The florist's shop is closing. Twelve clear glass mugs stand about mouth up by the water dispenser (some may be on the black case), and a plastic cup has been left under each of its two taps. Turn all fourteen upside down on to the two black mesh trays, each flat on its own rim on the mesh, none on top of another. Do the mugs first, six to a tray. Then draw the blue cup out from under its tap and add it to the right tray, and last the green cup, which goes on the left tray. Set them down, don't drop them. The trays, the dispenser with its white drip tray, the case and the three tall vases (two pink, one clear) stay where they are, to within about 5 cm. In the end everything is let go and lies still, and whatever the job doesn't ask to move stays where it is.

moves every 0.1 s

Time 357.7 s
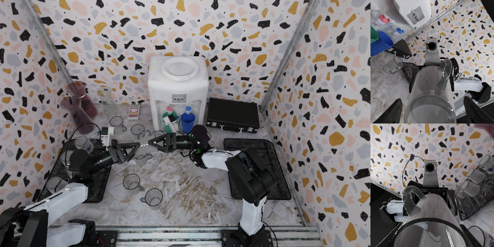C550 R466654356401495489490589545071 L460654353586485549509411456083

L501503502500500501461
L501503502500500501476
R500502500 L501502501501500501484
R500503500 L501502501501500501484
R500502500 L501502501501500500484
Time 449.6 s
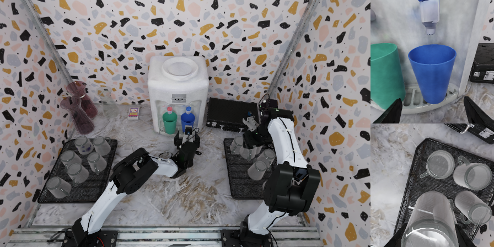C550 R576679372499598522596495526059 L510699405504508600600495497083

R496501499500501503490 L500513500497501503500
R497501499 L500504500
hold
hold
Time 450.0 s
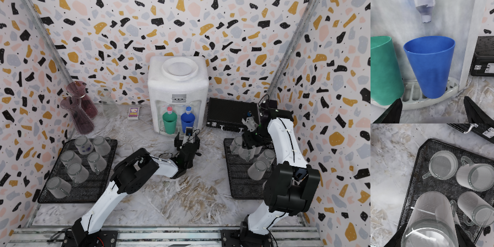C550 R575679372497598522596497526059 L510701405505510599600497496083

hold
hold
hold
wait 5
R501510503501500500490 L501498505
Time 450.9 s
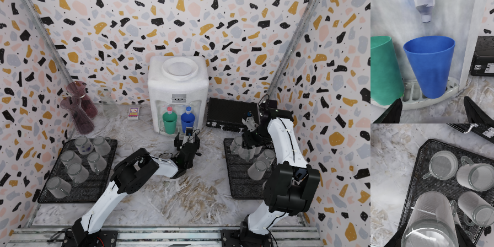C550 R575679372496598522597498526059 L510702405505510599600497496083

R501521506502500499490 L501497510
R501536508 L502497517500500500500
R501544510503500499490 L500499523
R500544511504500499490 L497506525
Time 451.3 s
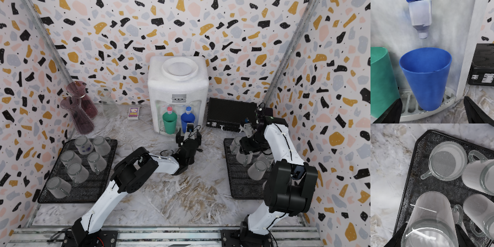C550 R575692371496598520597498526059 L512697409505508600600494495083

R500541512504500499490 L496512524498500503500
R500532512504500499490 L497514521497500504500
R501528511503500499490 L499512519498501503500
R501523508 L499511517498501503500
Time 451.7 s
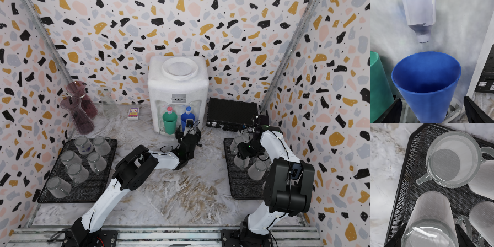C550 R574700372497597523597497525059 L511698415505509600600494496083

R500521505 L498510515498500503500
R500516503498500500490 L497510514498500503500
R500513502 L497510512499500503500
R500511502498500500520 L497510510499500503500
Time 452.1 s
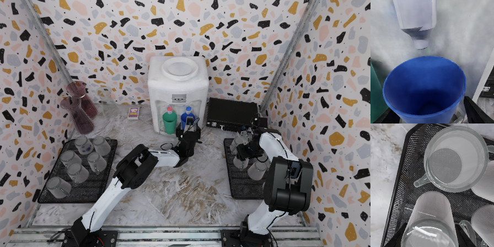C550 R575703373497597524597497525061 L511698419505509599600494495083

R499509502498500500520 L497511509499500503500
R499503500497500500516 L497510508499499503500
R499497496496500500500 L497508507
R498483494495500500500 L496508505
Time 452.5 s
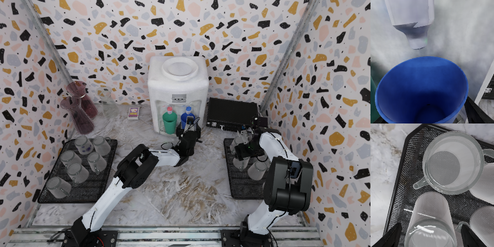C550 R575702374497597525597497525078 L512699420505509599600494495083

R498470492494500501500 L495508504
R498468495495500500500 L495508504
R499473496497499500500 L495508504
R498488493495499500500 L496508503
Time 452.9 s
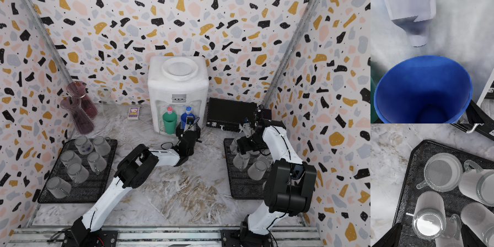C550 R575692376497596527597496525078 L511699421505509599600495496083

R498499491494499500500 L497505502
R498503492494499500500
R499503494495499500500
R499503495496499500500 L501498500
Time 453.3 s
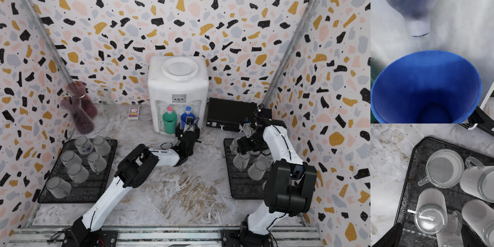C550 R575691374497597525597497525078 L510701421504510599600497496083

R499503496497499500500 L501498500
R499503497 L501498500
R499503498
R500503499
